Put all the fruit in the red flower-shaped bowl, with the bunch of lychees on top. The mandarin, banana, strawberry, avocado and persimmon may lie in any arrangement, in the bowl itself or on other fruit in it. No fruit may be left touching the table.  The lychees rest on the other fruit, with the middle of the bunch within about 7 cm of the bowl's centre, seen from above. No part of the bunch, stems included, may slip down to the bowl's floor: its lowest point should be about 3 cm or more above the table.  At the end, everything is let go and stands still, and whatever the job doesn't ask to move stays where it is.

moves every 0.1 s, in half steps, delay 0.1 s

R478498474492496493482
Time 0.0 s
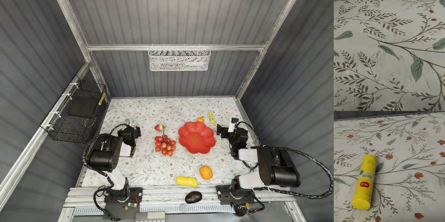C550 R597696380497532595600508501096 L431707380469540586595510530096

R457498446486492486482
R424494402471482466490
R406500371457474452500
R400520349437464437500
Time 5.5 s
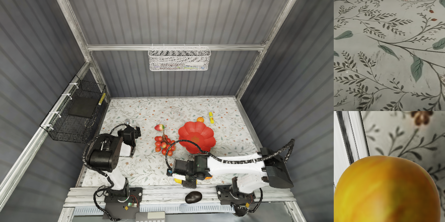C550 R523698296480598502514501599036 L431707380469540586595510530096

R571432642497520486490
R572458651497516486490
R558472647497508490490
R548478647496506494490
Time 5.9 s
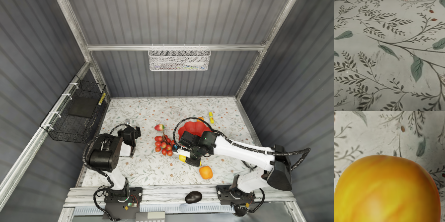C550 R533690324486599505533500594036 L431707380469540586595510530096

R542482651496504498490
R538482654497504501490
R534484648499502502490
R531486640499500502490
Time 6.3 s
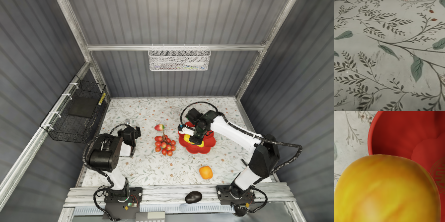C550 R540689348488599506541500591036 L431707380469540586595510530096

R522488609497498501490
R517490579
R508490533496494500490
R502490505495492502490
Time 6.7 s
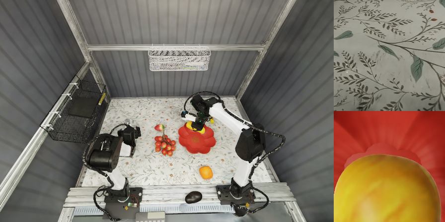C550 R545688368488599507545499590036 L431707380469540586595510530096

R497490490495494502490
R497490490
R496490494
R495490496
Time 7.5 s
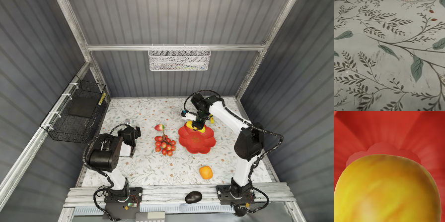C550 R545687368487599504542502591036 L431707380469540586595510530096

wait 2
R491526501
R485552500502498501490
R481596499
R476628496501496498490
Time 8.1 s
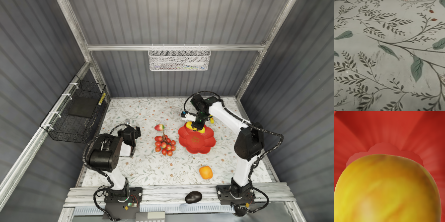C550 R545691367487599503541502591036 L431707380469540586595510530096

R474626505
R477612514507498503490
R483578519511502505490
R486556518511502505490
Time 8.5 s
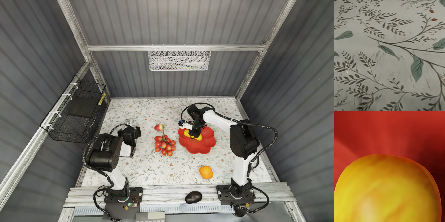C550 R543710365489599500539505592036 L431707380469540586595510530096

R488532514509502504490
R492520510507502503490
R496514505
R498512499
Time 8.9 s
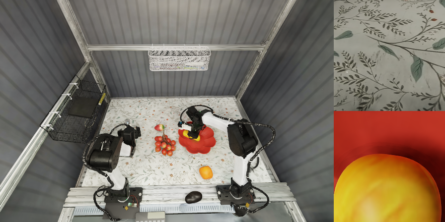C550 R541714367487599503539502592036 L431707380469540586595510530096

R500510496501502498524
R500510494501502498524
R500508494501502498519
R501504498
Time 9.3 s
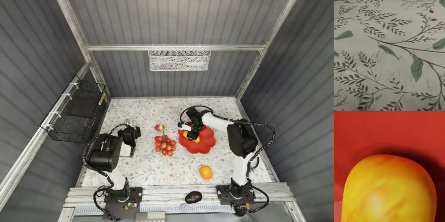C550 R541715367487599504539502592058 L431707380469540586595510530096

hold
R500498504
R501498503
hold
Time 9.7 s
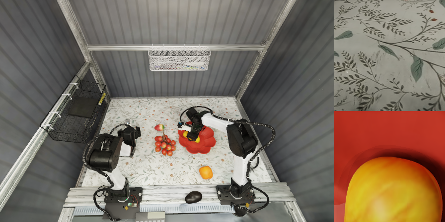C550 R541716367487599504540501592058 L431707380469540586595510530096

hold
hold
R500468500
R501440498
R501388492499490502500
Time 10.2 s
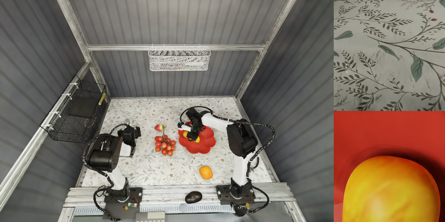C550 R541715367488599504540501592058 L431707380469540586595510530096

R504346484500482504500
R524362430499466508500
R546402372496452509500
R564456323490438509500
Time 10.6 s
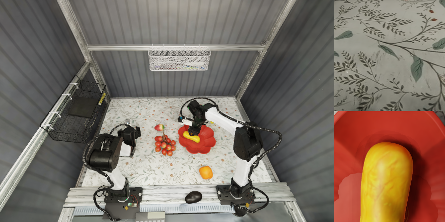C550 R542697365485599507533498594058 L431707380469540586595510530096

R563484314489430511500
R552494325494426515500
R548494331496424520500
R545494339498430521538
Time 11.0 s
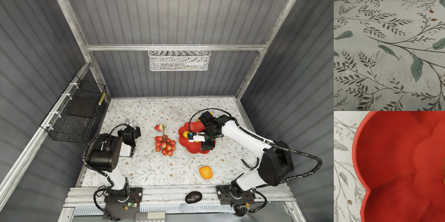C550 R555694334481598498499502600058 L431707380469540586595510530096

R542496344498436521538
R532498370496452516520
R524500395494464510500
R511500435493478508500
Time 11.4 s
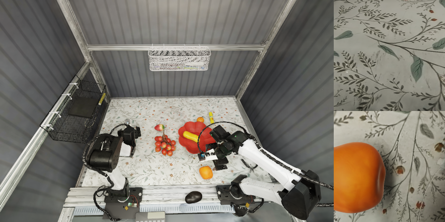C550 R561694316475597495475498597095 L431707380469540586595510530096

R505500461491488505500
R501498477492492503500
R499498482492494503500
R499498482492496503500
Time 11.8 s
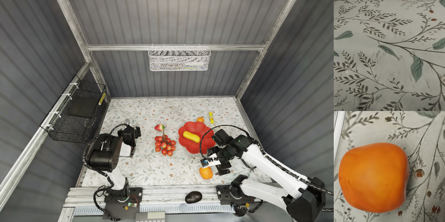C550 R562694312474596494470498595095 L431707380469540586595510530096

R498498484492496503500
R499498487493496501500
R500498489
R500498494
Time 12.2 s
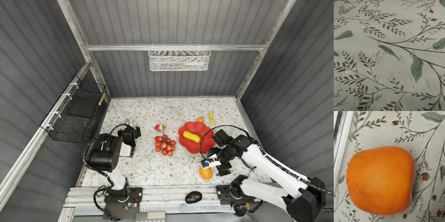C550 R562694310473596490468501595095 L431707380469540586595510530096

hold
hold
hold
hold
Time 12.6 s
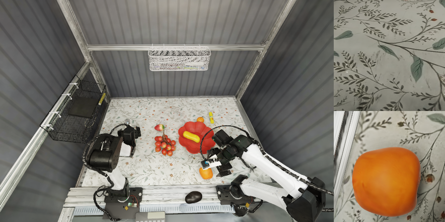C550 R562694309474596489468502595095 L431707380469540586595510530096

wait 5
R494522500502498501500
R489546495502496501500
R484578491502494501500
R479594493502496501500
R473588502
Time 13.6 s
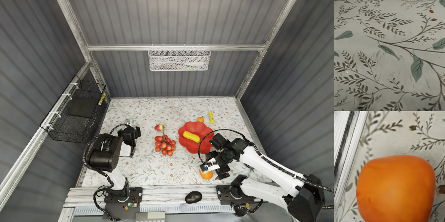C550 R561701306475596486463504593095 L431707380469540586595510530096

R470576509508502506500
R472556516510506506500
R476544516508506506500
R482526517507506505500
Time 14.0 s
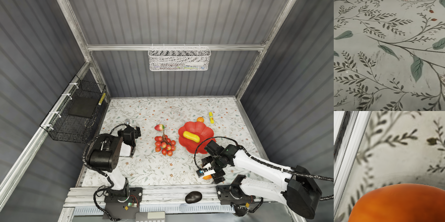C550 R558713305475596485461504592095 L431707380469540586595510530096

R490516513507506503500
R495510511506506502500
R500508506504504502500
R502508505
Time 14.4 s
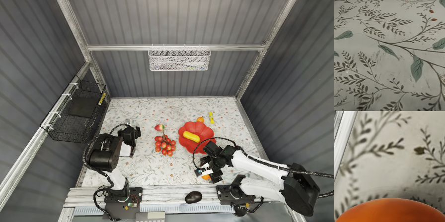C550 R556714306473596487462502592095 L431707380469540586595510530096

R503508503
R503506503503504499460
R503502503503504499460
R502500505503502499464
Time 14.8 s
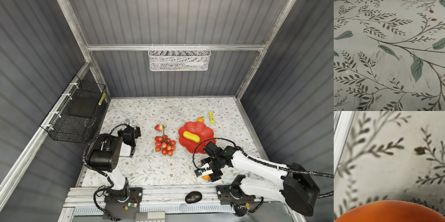C550 R556715306473596487463502593071 L431707380469540586595510530096

R501500503503502499479
R502500501500500500479
R502500501500500500479
hold
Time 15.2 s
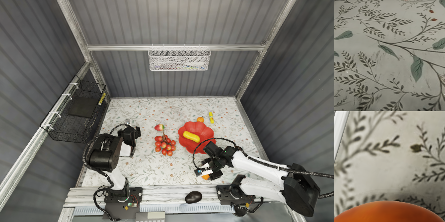C550 R556715306473596489464501593063 L431707380469540586595510530096

hold
R501470498
R501438498
R500384500501504498490
R499344502500508496490
R519356538496516488490
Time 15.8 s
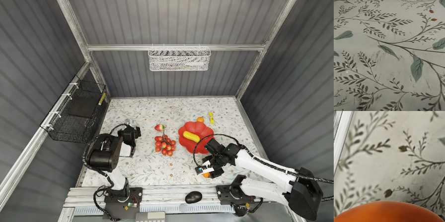C550 R554700309470595493465496594063 L431707380469540586595510530096

R538386572491522481490
R556438612486528475490
R555466630488524476490
R550482642493520480490
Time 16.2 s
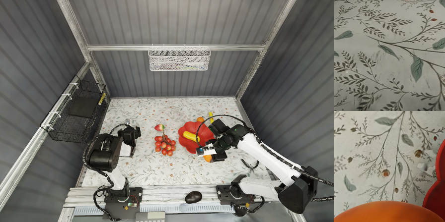C550 R558686324475597496480499598063 L431707380469540586595510530096

R543480647501516483490
R538484650502514486490
R537490647501514487490
R531496614499508491490
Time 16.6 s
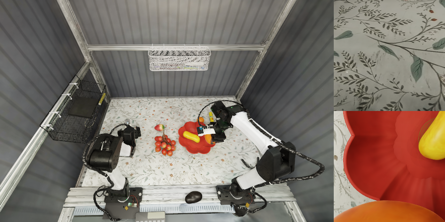C550 R565683350482598499494500600063 L431707380469540586595510530096

R526498584499504493490
R515500537496500494490
R506498511495498496490
R503500497494496498490
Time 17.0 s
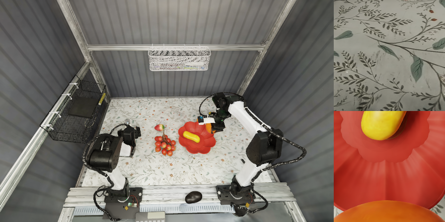C550 R568683365485599501500499600063 L431707380469540586595510530096

R502500496494496498490
hold
hold
hold
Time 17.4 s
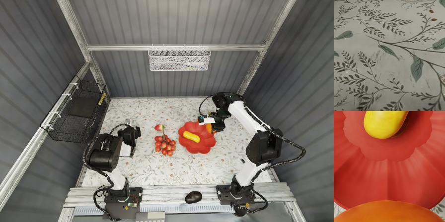C550 R569683364485599500499500600063 L431707380469540586595510530096

hold
hold
hold
hold
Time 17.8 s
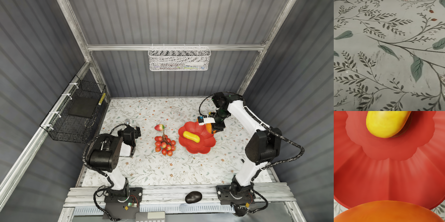C550 R569683364486599498498502600063 L431707380469540586595510530096

hold
R494526500
R486552498
R479596498
R473622502
R478620512506502502490
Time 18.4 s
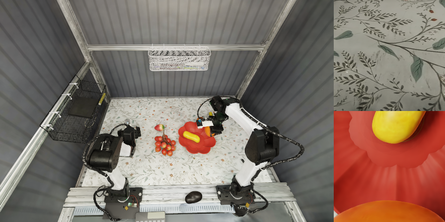C550 R567695361487599494496506600063 L431707380469540586595510530096

R481608520510504502490
R485580526512504503490
R488560523512504503490
R490534520511504505490
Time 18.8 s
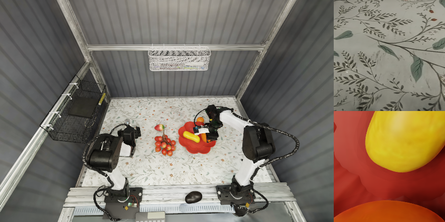C550 R566708361487599494496506600063 L431707380469540586595510530096

R493520512507504503490
R495510507506504502490
R495508502
R496508498502502501521
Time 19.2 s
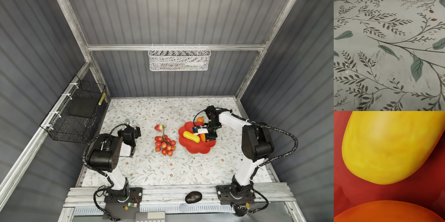C550 R565710364486599498496502600063 L431707380469540586595510530096

R497508497500502500521
R497506497500502500517
hold
hold
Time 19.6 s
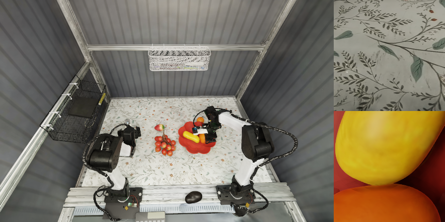C550 R565711363486599498497502600082 L431707380469540586595510530096

hold
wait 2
R500470500
R500440500
R500386500500496500500
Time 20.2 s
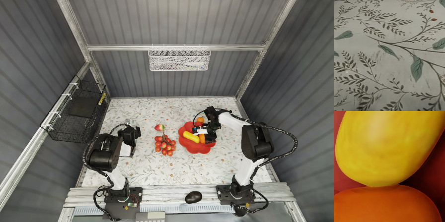C550 R565711363486599497498502600082 L431707380469540586595510530096

R500340500502492501500
R481350447502484501500
R462384387496474498500
R445438333489466495500
